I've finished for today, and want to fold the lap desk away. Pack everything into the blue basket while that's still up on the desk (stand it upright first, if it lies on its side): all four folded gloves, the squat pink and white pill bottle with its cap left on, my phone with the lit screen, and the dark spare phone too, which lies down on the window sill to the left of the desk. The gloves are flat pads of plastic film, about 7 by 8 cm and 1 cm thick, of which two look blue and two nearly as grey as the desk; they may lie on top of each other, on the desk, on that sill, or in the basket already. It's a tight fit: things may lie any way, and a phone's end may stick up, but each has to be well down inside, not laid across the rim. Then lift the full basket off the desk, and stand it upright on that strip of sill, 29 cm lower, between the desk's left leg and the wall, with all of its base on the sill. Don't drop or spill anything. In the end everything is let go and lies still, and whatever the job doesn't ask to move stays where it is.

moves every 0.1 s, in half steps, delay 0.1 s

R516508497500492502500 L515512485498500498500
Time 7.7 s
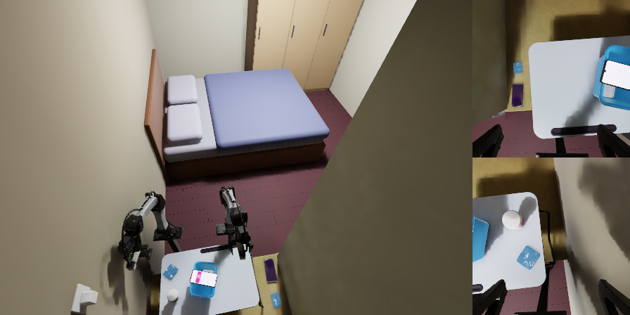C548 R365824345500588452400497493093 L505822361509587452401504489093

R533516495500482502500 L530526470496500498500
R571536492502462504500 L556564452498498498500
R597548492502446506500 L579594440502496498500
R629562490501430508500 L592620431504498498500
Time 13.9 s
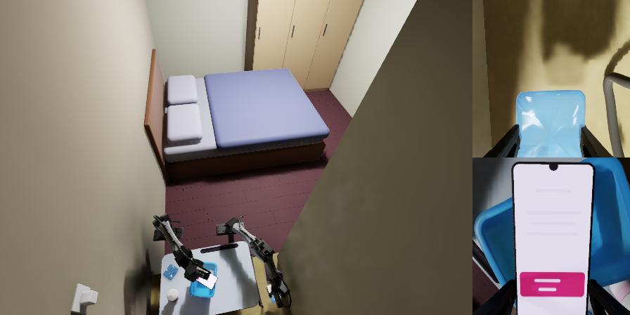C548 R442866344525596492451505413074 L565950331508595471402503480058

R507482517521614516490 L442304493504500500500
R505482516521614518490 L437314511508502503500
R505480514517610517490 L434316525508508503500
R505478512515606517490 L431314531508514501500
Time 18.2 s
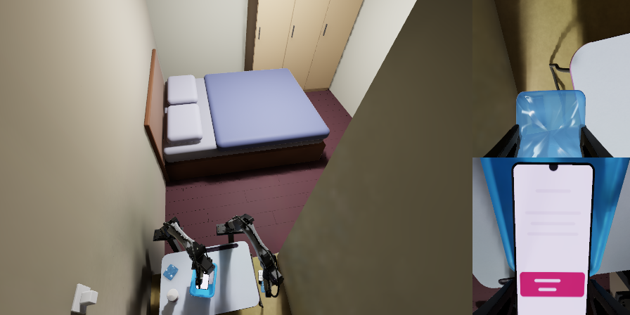C548 R449861350502600498400502504074 L543875332503595468400505505058

R502594480503494508490
R498608476503496508490
R498610470502498506490
R500610478502498506490
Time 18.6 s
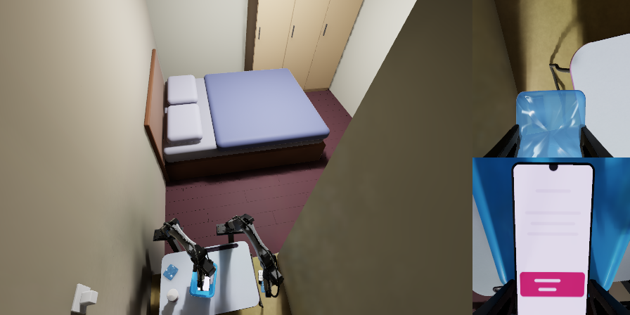C548 R450870350501600498400501502074 L543875332503595468400505505058

R495606482504498506490
R493594485504500506490
R491584487504500506490
R489566489503500508514
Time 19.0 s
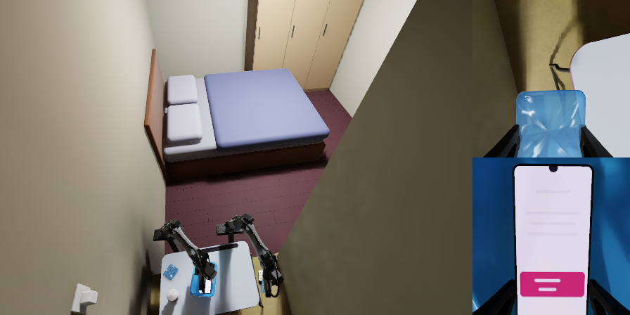C548 R450880349501600498400501501074 L543876332503595468400505505058

R489550491504500506506
R487540493503500508500 L498500502
R480538500507500511500 L498502502502500502500
R471518506509500515500 L498482502
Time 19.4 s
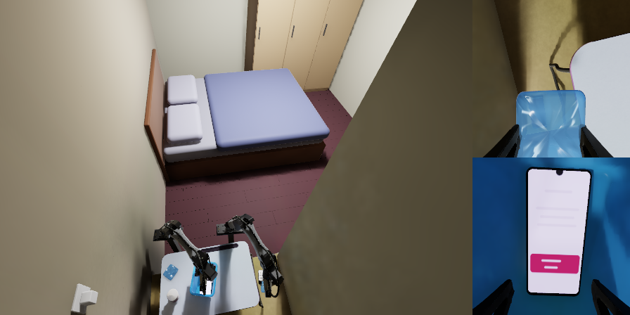C548 R451883347502600497400502501080 L543876332503595468400505505058

R469496510511500515500 L500462500500498500500
R471462506509502513500 L472446502500496500500
R478436498505502510500 L446438504500494500500
R454428502503508510500 L390438515504492502500
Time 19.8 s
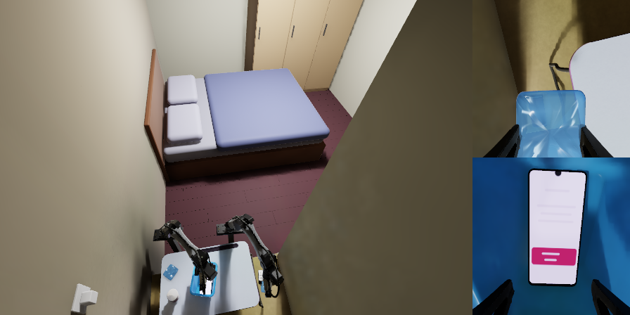C548 R451880348502600498400502501080 L543875332503595469400505505058

R427432510503514512500 L350434524504492500500
R374454524503526516504 L327438532506490500500
R339462529499534516500 L325446534506486500500
R313480535497542518506 L333456537508482503500
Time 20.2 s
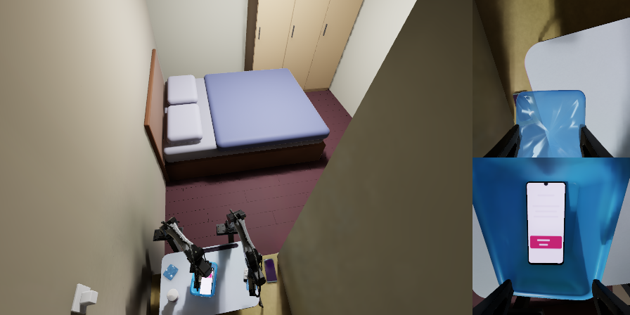C548 R443866348502600495400503507082 L517868334502596473400504508058

R311492529493546515500 L336462541510480503500
R318504522489548513506 L338462541510480501500
R322512516487548511500 L338460543510482501500
R350532500483542507500 L340460544510484499500
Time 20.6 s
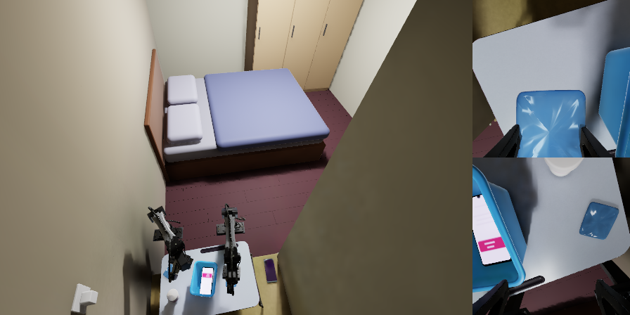C548 R413861354497599490405500530089 L487864337500598478400502509058

R373552488480536504500 L345454538508486499500
R413594485487522507500 L359454527504486498500
R439626485495514508500 L376468522504488498500
R463638489503504508500 L414498519508486497500
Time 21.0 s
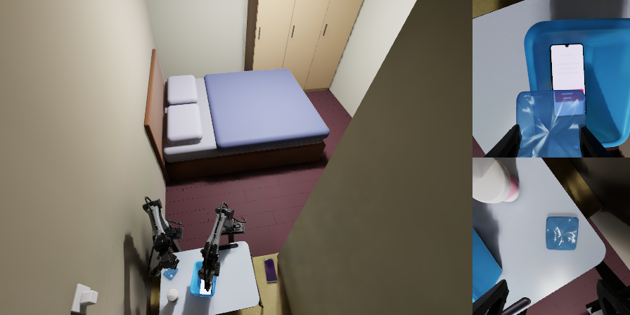C548 R393868356493598484412502548090 L458859342499598481401502512058

R475634492505502508500 L445512516506486496500
R483606489504500506500 L479520508504484496500
R487586489504500506500 L500522504500486496500
R489554489 L506514502498490498500
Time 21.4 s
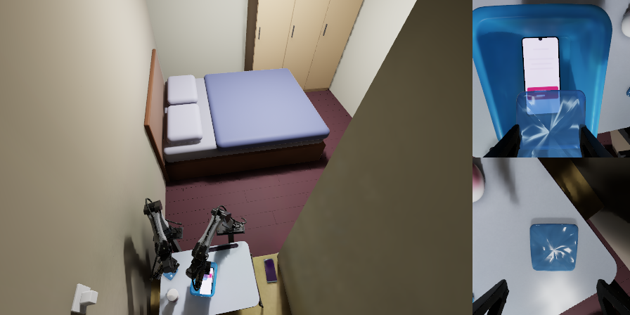C548 R390885356491599486413499549090 L447862345500599485400502510058

R488536495 L508508501498492498500
R486528503506500506500 L504494496496494498500
R483528509508500507500 L504490496496494498500
R481528513509500507500 L506490498496496498500
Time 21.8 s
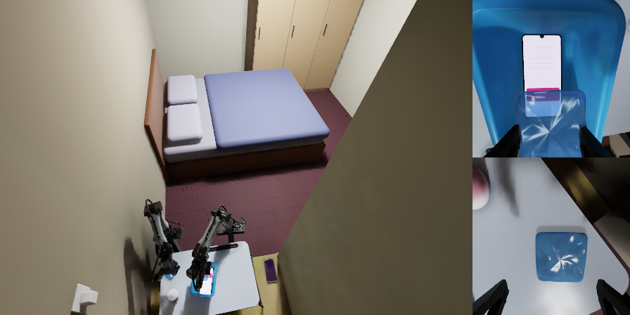C548 R391887353492598482413502549090 L447865345501599486400502508058

R481528515509500509500 L506490498
R483524513509500507500 L504492498
R491516509506500504500 L502492498
R496506504 L502492500
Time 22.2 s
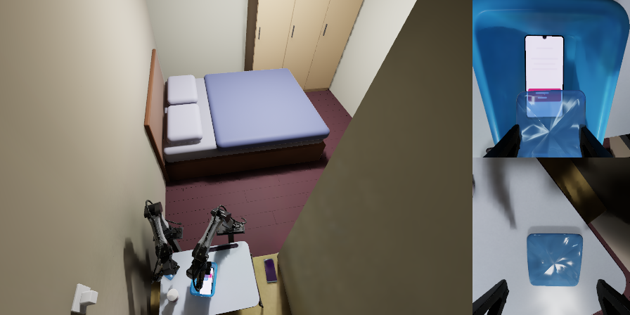C548 R389890355490598486413498549090 L448865345502599485400503506058

L502492500
L500492500
L500492500
L500492500
L500492500
L500494500
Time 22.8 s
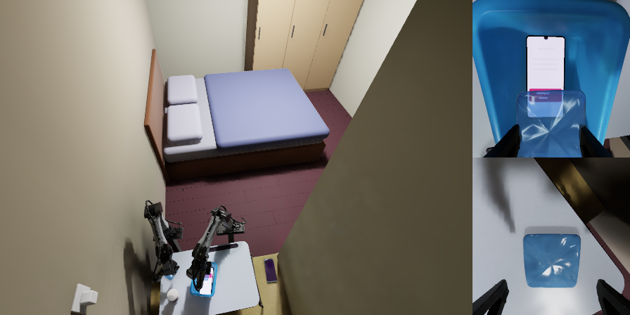C548 R389891355489598486413497549090 L448865345503599485400504506058

L500496500
hold
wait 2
R500512498 L502514500499500492500
R500522496 L506530498497500484500
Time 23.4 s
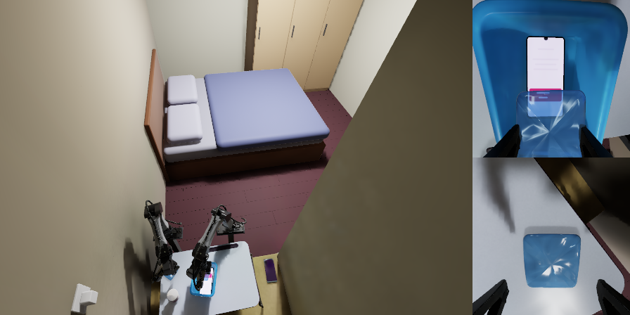C548 R389891355489598486413498549090 L448864345503599484400504506058

R500536496 L510558505498500480500
R498542496 L509586513500500480500
R500538494 L511600515501498484500
R501530492 L507594509499498490500
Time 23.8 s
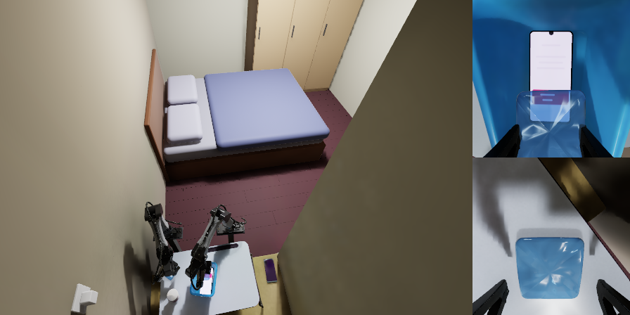C548 R388896356489599487413496549090 L449869346510598484401511507058

R503520490 L502578496498496496500
R503514490 L499568492
R503510492 L496552494500498498514
R500510496 L500544498502498496510
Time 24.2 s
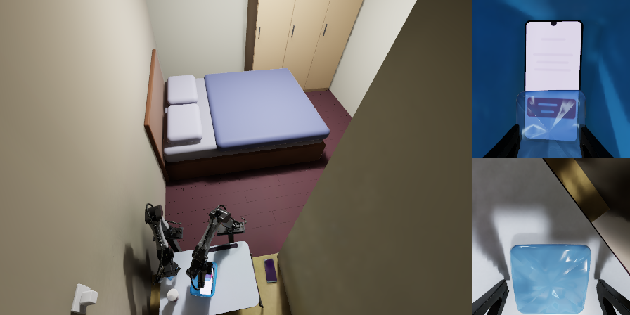C548 R389900355489598487413497549090 L450880348513598483401514506060

R500508498500502500466 L504534506504498494506
R500508500502502500466 L507530513508498495500
R500504500500502500481 L510502521511498493500
R500504500502500500494 L512474525513500491500
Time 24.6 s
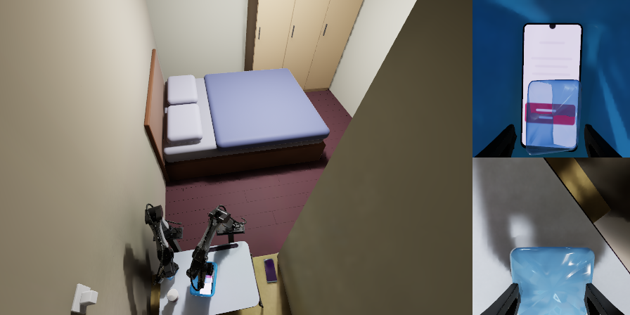C548 R389900355489598486413497549063 L450881347513598482401514506068

R498504504502500500494 L510434523513500493500
R498506506504500500494 L507400515506500494500
R492486519510502503504 L507382509500500498500
R487468533516502505500 L511376509498500498500
